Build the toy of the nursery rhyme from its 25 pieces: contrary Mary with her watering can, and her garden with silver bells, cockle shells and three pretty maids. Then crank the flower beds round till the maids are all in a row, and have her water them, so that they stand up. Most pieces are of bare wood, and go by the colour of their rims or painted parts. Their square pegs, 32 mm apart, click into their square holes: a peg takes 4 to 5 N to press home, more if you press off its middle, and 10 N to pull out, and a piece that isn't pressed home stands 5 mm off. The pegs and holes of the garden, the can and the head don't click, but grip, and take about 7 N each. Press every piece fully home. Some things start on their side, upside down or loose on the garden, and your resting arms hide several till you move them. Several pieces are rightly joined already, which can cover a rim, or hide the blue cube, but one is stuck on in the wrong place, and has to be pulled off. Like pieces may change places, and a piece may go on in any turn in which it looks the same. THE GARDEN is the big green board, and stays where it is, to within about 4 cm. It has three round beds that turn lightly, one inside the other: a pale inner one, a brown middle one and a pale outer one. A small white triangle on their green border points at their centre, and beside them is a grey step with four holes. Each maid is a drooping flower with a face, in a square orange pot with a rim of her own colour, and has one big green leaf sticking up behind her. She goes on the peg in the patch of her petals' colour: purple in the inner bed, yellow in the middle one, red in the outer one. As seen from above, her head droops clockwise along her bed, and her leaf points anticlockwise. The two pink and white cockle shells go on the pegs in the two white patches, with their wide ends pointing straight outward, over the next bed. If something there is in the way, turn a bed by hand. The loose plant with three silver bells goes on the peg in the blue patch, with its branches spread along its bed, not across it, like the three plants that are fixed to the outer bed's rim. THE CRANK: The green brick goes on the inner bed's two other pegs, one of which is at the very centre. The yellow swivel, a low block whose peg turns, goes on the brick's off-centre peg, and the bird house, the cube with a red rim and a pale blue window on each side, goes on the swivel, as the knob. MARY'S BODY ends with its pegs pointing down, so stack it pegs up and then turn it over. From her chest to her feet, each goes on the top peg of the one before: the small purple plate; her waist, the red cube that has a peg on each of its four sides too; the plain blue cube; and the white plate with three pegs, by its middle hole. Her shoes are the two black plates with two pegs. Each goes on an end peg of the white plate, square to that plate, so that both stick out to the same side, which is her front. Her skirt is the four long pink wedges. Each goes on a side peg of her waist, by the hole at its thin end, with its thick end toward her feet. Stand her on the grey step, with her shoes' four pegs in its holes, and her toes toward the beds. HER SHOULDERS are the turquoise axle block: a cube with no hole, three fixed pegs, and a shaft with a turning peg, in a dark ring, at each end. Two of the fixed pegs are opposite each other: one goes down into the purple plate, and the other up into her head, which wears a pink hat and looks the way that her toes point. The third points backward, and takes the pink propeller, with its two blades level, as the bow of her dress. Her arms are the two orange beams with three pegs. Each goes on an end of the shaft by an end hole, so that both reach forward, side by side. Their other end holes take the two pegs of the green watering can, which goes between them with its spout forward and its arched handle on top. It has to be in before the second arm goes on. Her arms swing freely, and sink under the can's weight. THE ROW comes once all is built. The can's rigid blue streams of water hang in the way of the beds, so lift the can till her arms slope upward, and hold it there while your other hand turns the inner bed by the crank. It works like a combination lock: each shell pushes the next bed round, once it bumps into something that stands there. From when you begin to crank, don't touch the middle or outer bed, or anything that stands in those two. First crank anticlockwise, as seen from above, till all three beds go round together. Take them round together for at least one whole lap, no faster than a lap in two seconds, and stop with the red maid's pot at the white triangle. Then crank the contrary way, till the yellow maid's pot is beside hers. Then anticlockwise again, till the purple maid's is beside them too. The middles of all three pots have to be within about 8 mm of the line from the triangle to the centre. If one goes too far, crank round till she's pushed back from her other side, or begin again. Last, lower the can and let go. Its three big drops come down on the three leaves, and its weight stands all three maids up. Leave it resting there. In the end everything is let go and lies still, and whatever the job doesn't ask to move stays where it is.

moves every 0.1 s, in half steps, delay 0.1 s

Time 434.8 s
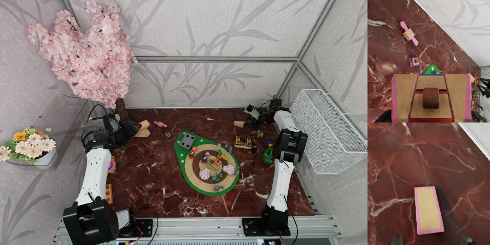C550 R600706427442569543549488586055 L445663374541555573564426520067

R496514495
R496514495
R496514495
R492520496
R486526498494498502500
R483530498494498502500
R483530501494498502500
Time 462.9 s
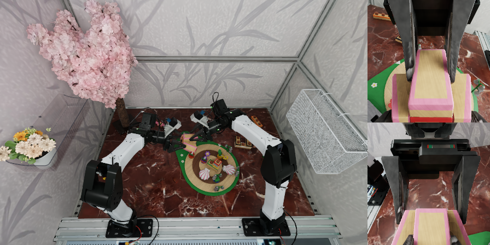C550 R508664365410537477485523596031 L503669363594535506515476404067

R498498497 L496498498
R498498497 L496498498
R498498497 L498498497
R498498497 L498498497
hold
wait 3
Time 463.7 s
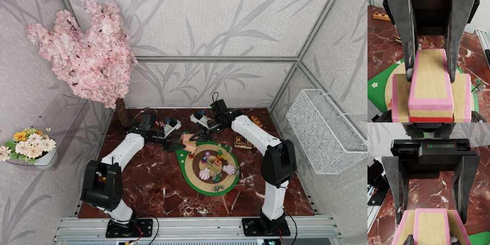C550 R507664365410537477485523596031 L502669363594535506514477404067

hold
hold
hold
hold
hold
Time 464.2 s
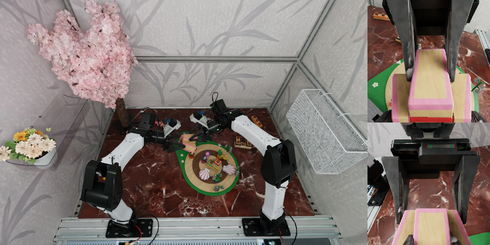C550 R507664365410537477485523596031 L502669363594535506514477404067

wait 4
R504484502504498505490 L497512500495498504490
R502468503509498511490 L495526497491496507490
R504460505505496513490 L492534496492496509490
R505454506502494516490 L491542495491498512490
R504454505506496521490 L492542496489494506490
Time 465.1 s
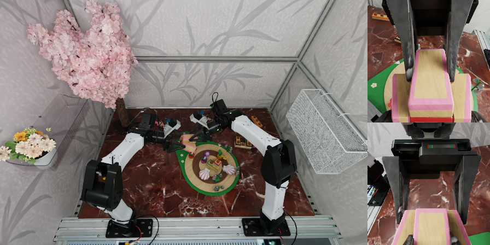C550 R507664364410537477485524596031 L502669362594534505513477404067

R502454503511498524490 L493542495484492502490
R502456503517500522490 L493544495479490506490
R500450503522500518490 L494538492476490511490
R499442506520496512490 L492530496481492518490
R498444507517492505490 L490530497483496524490
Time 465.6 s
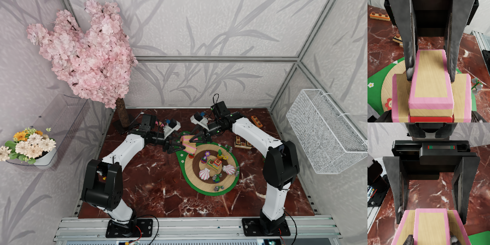C550 R507664364410537479487523597031 L502670362594533504513475404067

R499446508509490508490 L487534500489496521490
R498458507501488512490 L486546498493496521490
R498490501499490511490 L489552493490494513490
R495506497499494511490 L493542495489492506490
R495506497500496510490 L495534497491492505490
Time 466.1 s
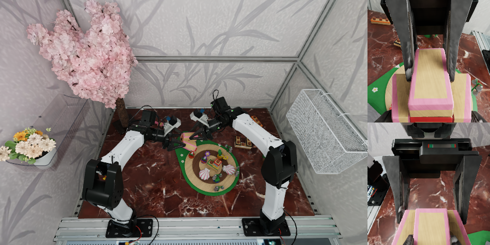C550 R507663364410539478487523596031 L503668363594534503512478403067

R496502498500496510490 L495526497494494505490
R500488503505496509490 L496514501498494504490
R500486503505498509490 L497510502498494504490
R500486503505498509490 L496512501498494504490
R500486503503498508490 L497512500498494504490
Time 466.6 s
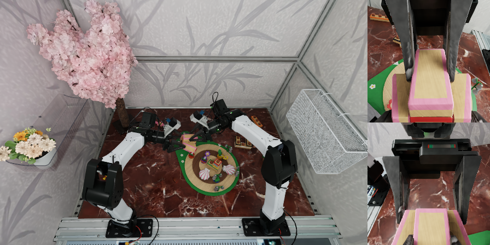C550 R507664364410538478487524596031 L502669363594534504512477403067

R501486502503496508490 L497512500497494505490
R501486502503496508490 L497512500497496505490
R501486502503496508490 L497512500497496505490
R500486500503496508490 L496512498497496505490
R500486500503496508490 L496512498497496505490
R500486500503496508490 L497512500497496505490
R501486502503496508490 L496512498497496505490
R501486502503496508490 L496512498497496505490
R500486500502496506490 L497512500497496505490
R499486498503496508490 L497512500497496505490
R500486500503496508490 L496512498497496505490
R500486500502496506490 L497512500497496505490
R500486500502496506490 L497512500497496505490
R500486500503496508490 L496512498497496505490
R500486500503496508490 L497512500497496505490
R500486500503496508490 L497512500497496505490
R500486500503496508490 L496512498497496505490
R500486500502496506490 L496512498497496505490
R499486498502496506490 L497512500497496505490
R498486497502496506490 L497512500497496505490
R496486498502496506490 L496512498497496505490
R499490498501498504526 L496512498497496505490
R502492499501500502526 L497512500497496505490
R521484504502500503523 L497512500497496505490
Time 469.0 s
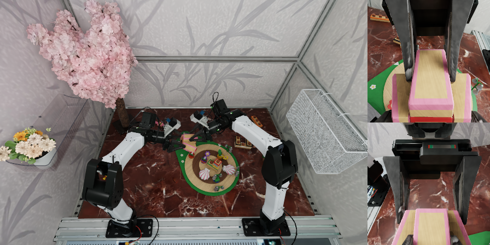C550 R507664364410537478486523596055 L502669363594533504512477403067

R541478511 L497514500497494505490
R573470522504506499493 L497514500497494505490
R595464530506510498493 L496514501497494505490
R611488538509516483486 L496514498495494507490
R616510538511518471490 L496514498494494505490
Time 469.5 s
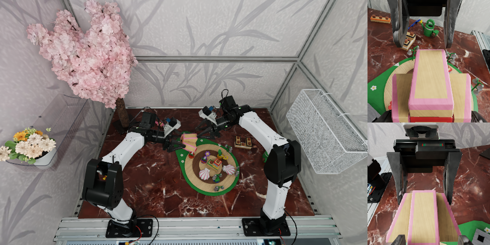C550 R521659370409538485492520598044 L503669363594533504512478403067

R611534538512518457494 L496514498494494505490
R607552536512516447500 L496514498494494505490
R603568534510514441500 L496514498495494507490
R603578534506514437500 L496514498495494507490
R607586536502512435500 L496514498497494505490
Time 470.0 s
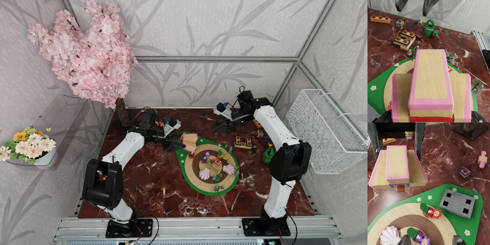C550 R542664379422562502508507599039 L503669363594533504512478403067

R610590536501512433500 L496514498497494505490
R614590532498510433500 L496514498497494505490
R618588527498508433500 L496514498495494507490
R621582527495508432500 L496512498497494505490
R624580525495506432500 L496512498497496505490
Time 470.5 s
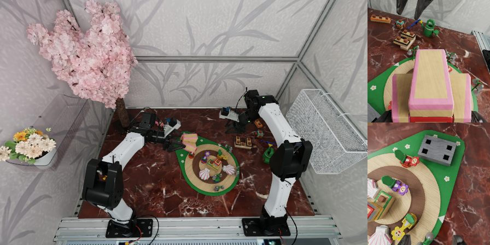C550 R559674384445583508515500599039 L503669363594533504512477403067

R625580524493506432500 L496512498497496505490
R629582518491504431500 L496512498497496505490
R629592518488502433500 L496512498495494507490
R630600517485502433500 L496512498495494507490
R614608515486500443500 L496512498497496505490
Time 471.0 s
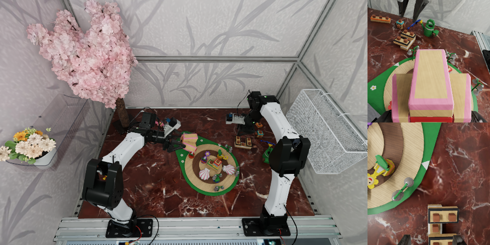C550 R579687389478597508516496599039 L503669363594533504512477403067

R593616511483500452500 L496512498497496505490
R565602505486498466500 L496512498497496505490
R544584504489498476500 L496512498497496505490
R527548502493500485500 L496512498497496505490
R517522502496502488500 L496512498497496505490
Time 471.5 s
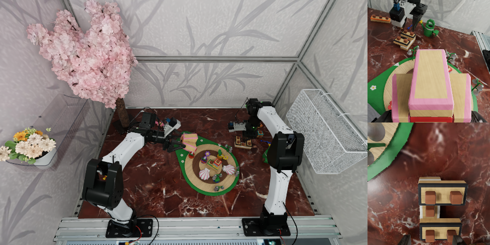C550 R588701391495600503515497599039 L503669363594533504512477403067

R514516499495502491500 L496512498497496505490
R515516496494502492500 L496512498497496505490
R515516496494502492500 L496512498497496505490
R515516496494502492500 L496510498497496505490
R515516496494502492500 L497506500498496504490
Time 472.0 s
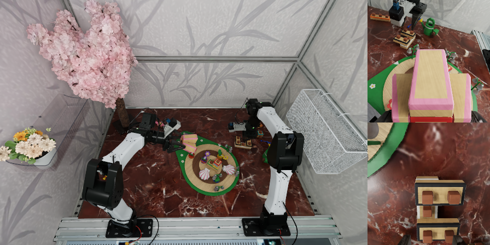C550 R588701391495600504515497599039 L502671363594534504513476404067

R515516496494502492500
R515516496494502492500
R513516495494502492500
R512516496494502492500 L498496501
R509514495493502495500 L500496500
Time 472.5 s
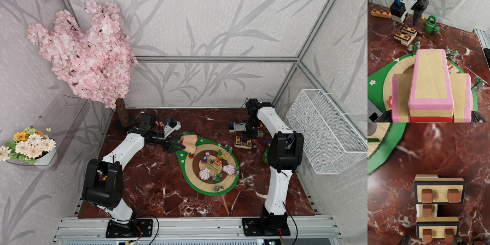C550 R589701391497600504515497599039 L502671362594535505514476404067

R506514495493502495500
R505512496495502497500
R505510496495502497500
R505510496
R505510496
R505510496
R505510496
R505510496
R503508495
